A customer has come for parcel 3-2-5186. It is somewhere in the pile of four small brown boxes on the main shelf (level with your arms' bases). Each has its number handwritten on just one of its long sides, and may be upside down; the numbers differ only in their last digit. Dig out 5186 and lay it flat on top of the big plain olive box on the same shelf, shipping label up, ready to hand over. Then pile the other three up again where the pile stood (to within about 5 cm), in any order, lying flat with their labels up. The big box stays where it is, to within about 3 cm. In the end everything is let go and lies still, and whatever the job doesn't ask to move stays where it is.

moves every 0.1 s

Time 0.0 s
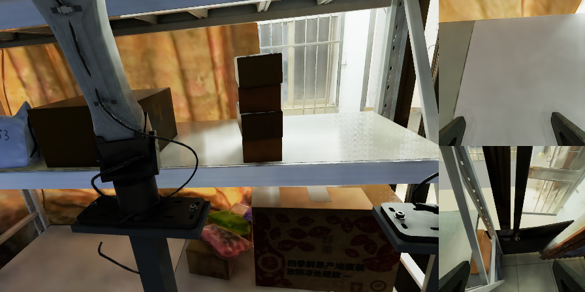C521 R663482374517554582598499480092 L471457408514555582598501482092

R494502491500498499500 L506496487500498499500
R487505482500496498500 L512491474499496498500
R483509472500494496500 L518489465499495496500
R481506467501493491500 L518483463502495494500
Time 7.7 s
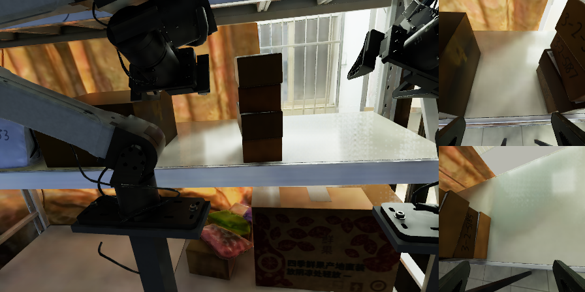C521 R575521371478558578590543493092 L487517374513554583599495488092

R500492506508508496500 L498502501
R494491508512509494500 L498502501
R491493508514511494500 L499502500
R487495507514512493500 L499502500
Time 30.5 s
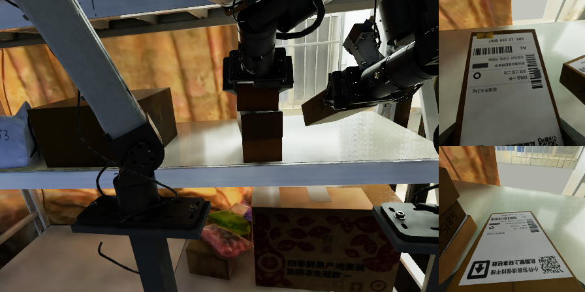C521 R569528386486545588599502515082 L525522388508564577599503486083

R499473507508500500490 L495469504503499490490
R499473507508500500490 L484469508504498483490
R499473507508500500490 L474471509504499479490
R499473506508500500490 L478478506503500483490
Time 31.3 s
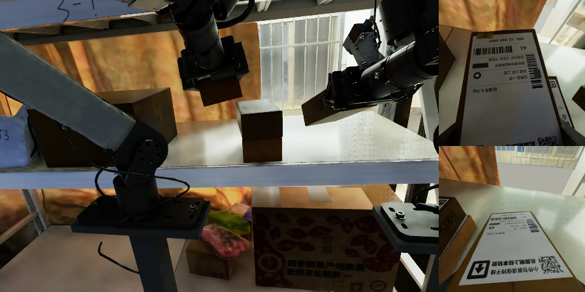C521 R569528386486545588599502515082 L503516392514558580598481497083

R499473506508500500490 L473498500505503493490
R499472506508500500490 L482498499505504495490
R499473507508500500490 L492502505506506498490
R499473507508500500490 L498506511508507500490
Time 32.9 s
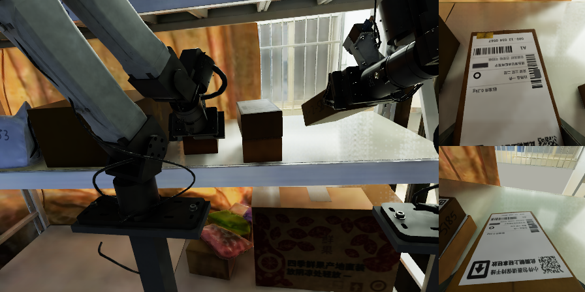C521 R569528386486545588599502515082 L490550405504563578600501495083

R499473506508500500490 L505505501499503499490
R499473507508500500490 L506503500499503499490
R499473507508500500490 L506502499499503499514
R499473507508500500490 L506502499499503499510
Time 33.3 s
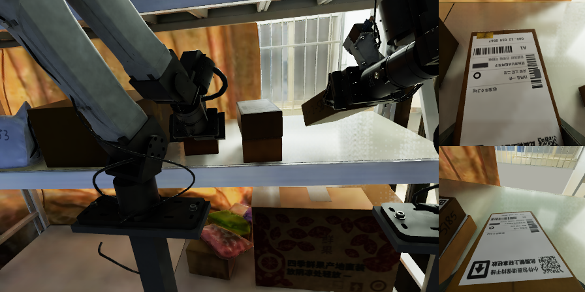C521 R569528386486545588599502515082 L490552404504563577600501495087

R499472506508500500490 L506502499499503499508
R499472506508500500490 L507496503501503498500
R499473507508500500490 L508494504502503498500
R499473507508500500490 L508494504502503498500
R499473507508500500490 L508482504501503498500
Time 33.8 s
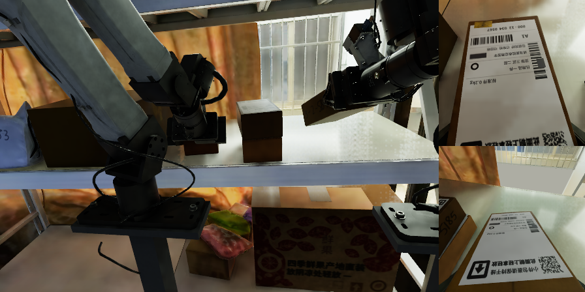C521 R569528386486545588599502515082 L489554403502566575600503494091

R499472506508500500490 L509470505501503498500
R499472506508500500490 L511453510505503496500
R499473507508500500490 L514441517509502494500
R499473507508500500490 L512445511511498493500
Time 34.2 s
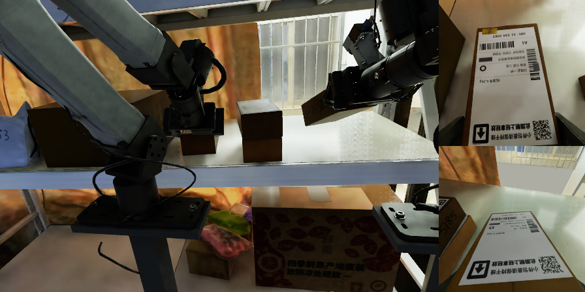C521 R569528386486545588599502515082 L489546402501568573600504494091

R499473507508500500490 L509451505513495493500
R499473506508500500490 L511450494515489490500
R499472506508500500490 L512445486516484486500
R499473507508500500490 L521440487516484485500
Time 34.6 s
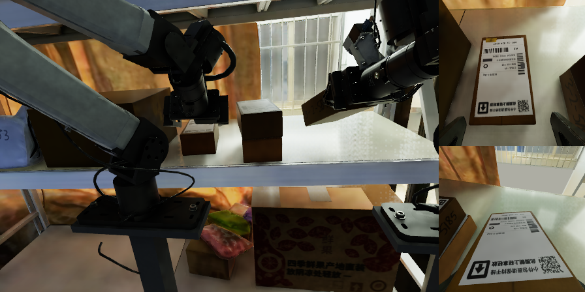C521 R569528386486545588599502515082 L492538395500564577600504497091

R499473507508500500490 L526437491515485484500
R499473507508500500490 L534445496513490489500
R499473506508500500490 L538456498510494493500
R499472506508500500490 L540465498507498497500
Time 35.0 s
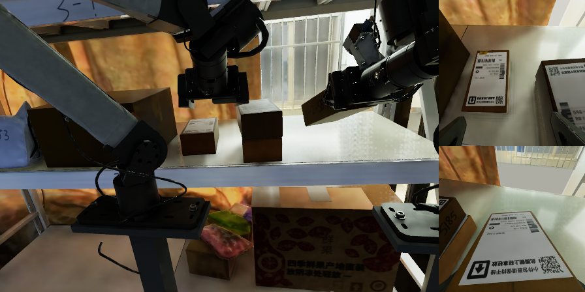C521 R569528386486545588599502515082 L503527391498560580600504500091

R499473507508500500490 L542468496506500499500
R499473507508500500490 L545469495506502499500
R499473507508500500490 L547472495505504500500
R499473506508500500490 L535477498505502497500
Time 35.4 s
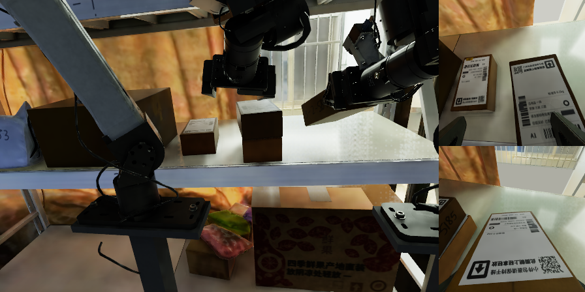C521 R569528386486545588599502515082 L515523388497559581599514494091

R499473506508500500490 L532480498504502496500
R499473507508500500490 L531482497504502497500
R499473507508500500490 L533483496503502497500
R499473506508500500490 L528485497503501496500
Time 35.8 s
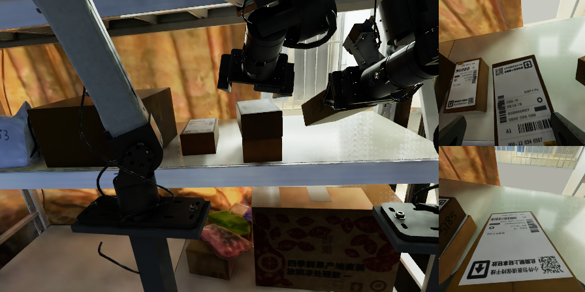C521 R569528386486545588599502515082 L522522386497559581598518490091

R499472506508500500490 L520490499502500495500
R499473507508500500490 L514494501502500495500
R499473507508500500490 L511496501501500495500
R499473507508500500490 L510498501501500495500
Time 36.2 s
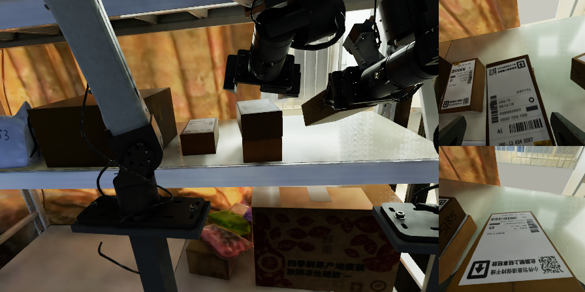C521 R569528386486545588599502515082 L525523386498559581598518490091

R499473506508500500490 L508501500500500497500
R499473507508500500490 L507503500
R499473507508500500490 L506505499
R499473507508500500490 L506504499499501498500
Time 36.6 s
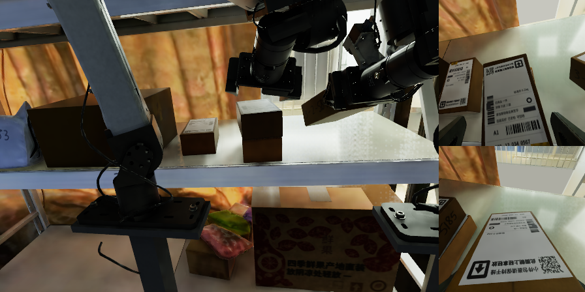C521 R569528386486545588599502515082 L526524386498559581598518490091

R499473506508500500490 L505502499
R499472506508500500490 L506500499
R499477506507500500490 L506500499
R500481505506500499490 L506500499
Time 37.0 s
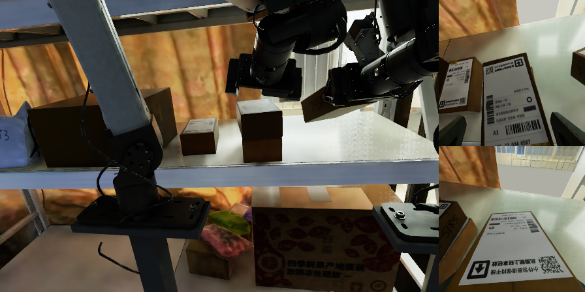C521 R569527386486544589599502515082 L526525386497559581598518490091

R500481505505500499490 L506500499
R500481504506500500490 L506500499
R499481504506500500490 L506500499
R499483504505500500490 L504499499
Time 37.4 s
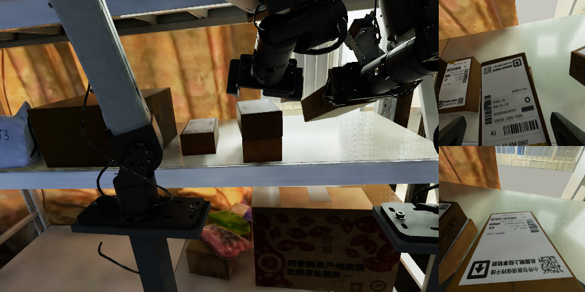C521 R569526386486543589599501515082 L526525386498559581598517490091

R500483504505500500490 L503499499
R500483504505500500490 L503498499
R499483504505500500490 L503498499
R499483504505500500490 L503498499
R500483504505500500490 L503498500
R500483504505500500490 L502498500
R499483504505500500490 L502498500
R499483504505500500490 L503498499
R500483504505500500490 L503498499
R500482504505500500490 L502498500
R499483504505500500490 L502498500
R499482504505500500490 L502498500
R500483504505500500490 L502498499
R500482504505500500490 L502498499
R499482504505500500490 L502498500
R499482504505500500490 L502498500
R499483504505500500490 L502498499
R500482504505500500490 L504500498501501498500
R500482504505500500490 L505502496
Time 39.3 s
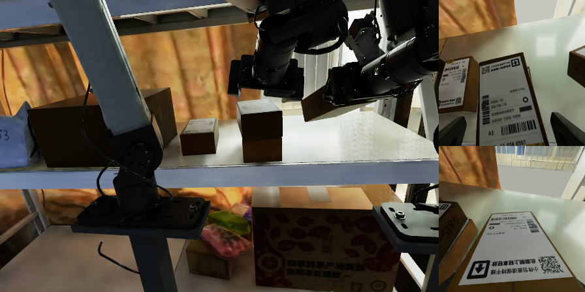C521 R569526386486543589599501515082 L527525386499559580598516489091

R500482504505500500490 L504502496
R499483504505500500490 L503503497501500498500
R499483504505500500490 L503504498
R499483504505500500490 L500505499
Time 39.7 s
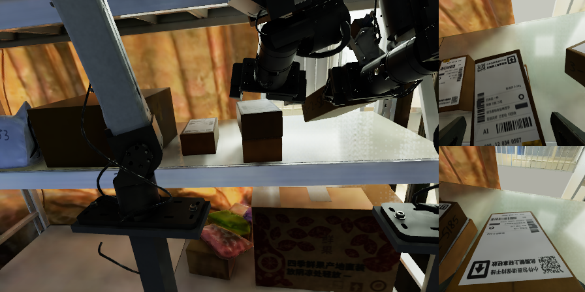C521 R569526386486543589599501515082 L528527385500559580598516488091

R500482504505500500490 L498506500
R500482504505500500490 L496506501
R500485504505500500490 L495505501
R500488503504500499490 L495505501
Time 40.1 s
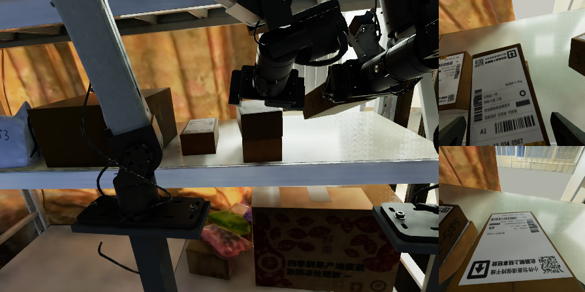C521 R569525387486542590599501515082 L527530385500559580598515488091

R500489503504500499490 L495504501
R500490502503500500490 L495503502
R500490502503500500490 L495500502
R499489502503500500490 L496503502501498497500
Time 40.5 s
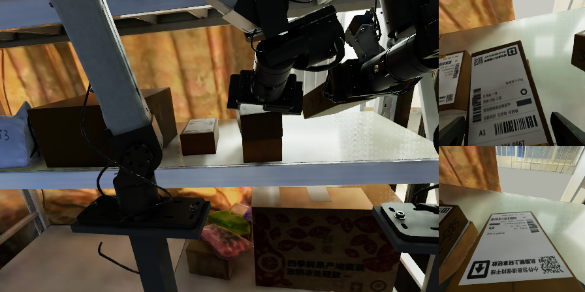C521 R569525387486542590599501515082 L526531385501558581598515488091

R500490502503500500490 L496506501500496495500
R500489503503500500490 L496509500499495494500
R500489503503500500490 L500500500500500500500
R500489502503500500490 L500500500500500500500
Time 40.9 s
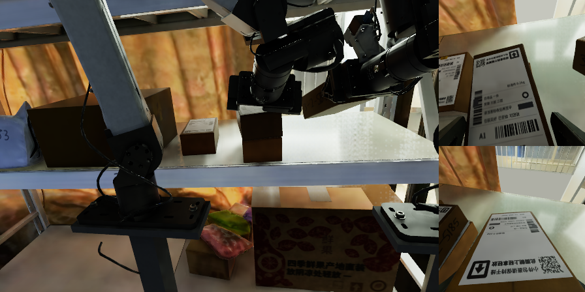C521 R569525387486542590599501515082 L526531386501556583599514490091

R500488502504500500490
R500489502503500500490
R500490502503500500490 L499499500
R500489502503500500490 L498498499500500498500
R500490502503500500490 L498501499499499497500
R500489502503500500490 L498504499499497496500
R500489502503500500490 L498507499498496495500
R500489502503500500490 L498510499498495493500
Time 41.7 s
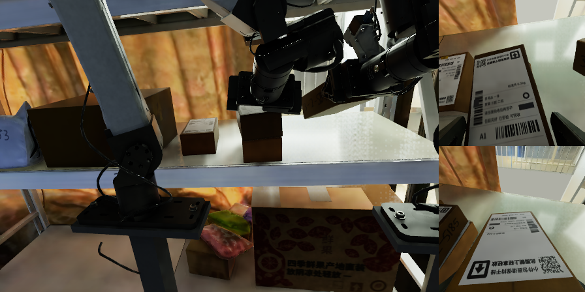C521 R569525387486542590599501515082 L526531386501555584599512491091

R500489502503500500490 L498511499497495494500
R500489502503500500490 L498515498496495494500
R500491502 L498517498495495494500
R500494501 L500500500500500500500
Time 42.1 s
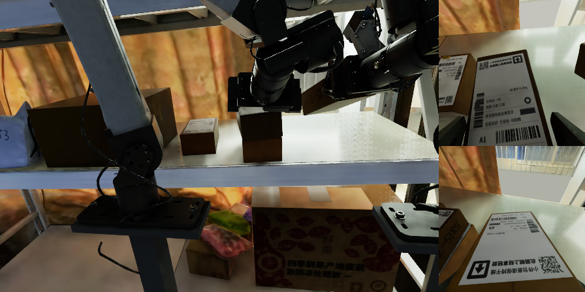C521 R568523387486541590599501515082 L526531387500552585599509495091

R500497501 L500500500500500500500
R500497501
R500497501
R500498501 L501499499499501501500
R500497501 L502496499499502502500
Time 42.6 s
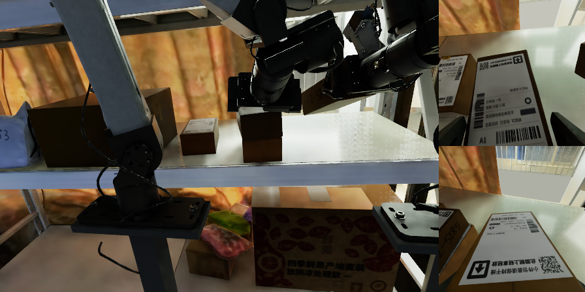C521 R568523387486541590599501515082 L526531387500552585599510495091

R500498500 L503493500499503503500
R500498501 L504490500499504503500
R500497501 L506486501500504503500
R500498500 L507483502501504501500
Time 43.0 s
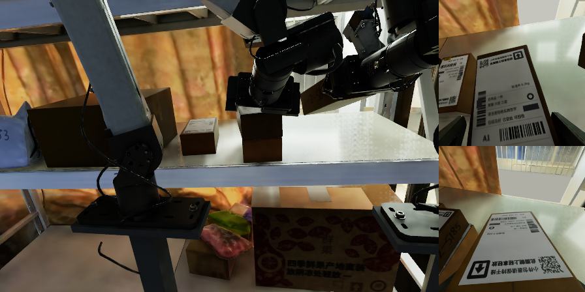C521 R568523387486541590599501515082 L525531386499554584598516491091

R500497501 L505484502502502499500
R500497501 L501488502502501499500
R500498501 L499490501
R500498500 L497492501501500499500
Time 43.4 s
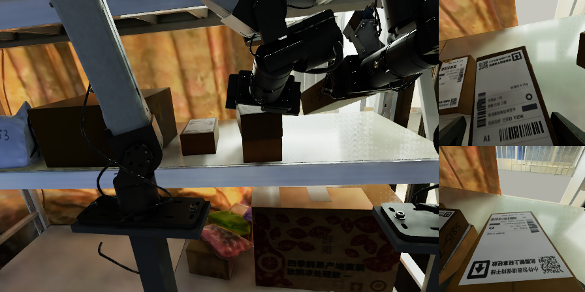C521 R568523387486541590599501515082 L526531386500554584598517490091

R500498500 L496493501
R500498501 L496494501
R500498501 L497494501
R500498500 L497498501501499497500
R500498500 L497501501500498496500
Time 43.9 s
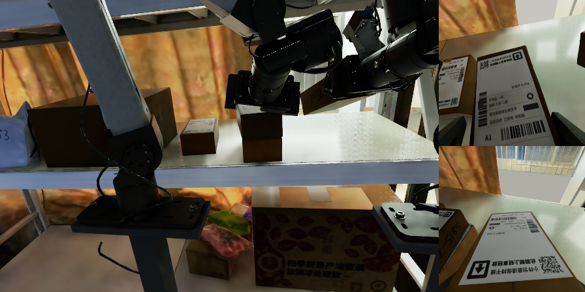C521 R568523387486541590599501515082 L525531386500554584598517489091

R500498500 L498503500499497494500
R500498501 L499503500499495493500
R500498501 L499504501499494492500
R500498500 L500505501499494492500
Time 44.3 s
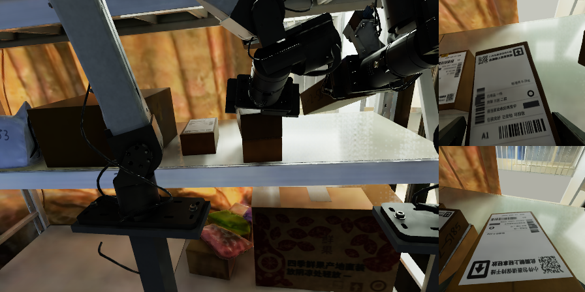C521 R568523387486541590599501515082 L525533386500556583599512492091

R500498500 L499507501499494493500
R500498500 L499508501499494493500
R500498500 L498509500498494493500
R500498500 L498509500498494493500
